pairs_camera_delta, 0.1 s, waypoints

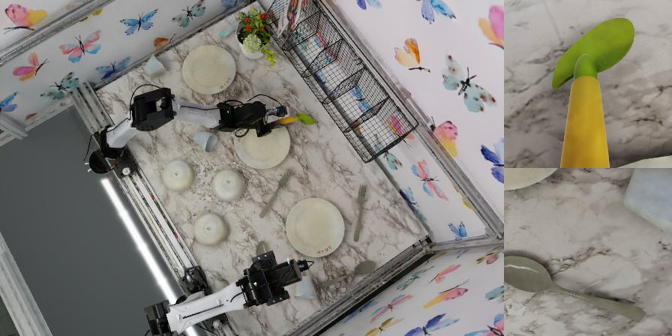R 66 318 1213, 23 14 96, 34 92 -22, 93. L 99 -168 1469, 78 -6 62, 20 97 -16, 24. Camera 1445, 0 -23 -97

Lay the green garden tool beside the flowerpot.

R: position x=-1 y=+1 z=+1 rotation rx=+0.0 ry=-0.1 rz=+0.1 | L: position x=-20 y=-60 z=-10 rotation rx=+2.3 ry=+2.0 rz=-4.5 grip=-7
